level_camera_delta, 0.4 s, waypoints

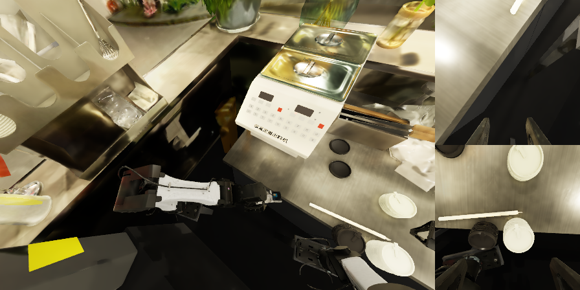R 495 512 -59, 9 99 14, 84 0 -54, 94. L 96 663 71, 62 79 0, -3 2 -100, 42. Camera 729, -13 88 46, 99 15 0

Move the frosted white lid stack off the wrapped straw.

R499539474494502503501 L457453520498491489501
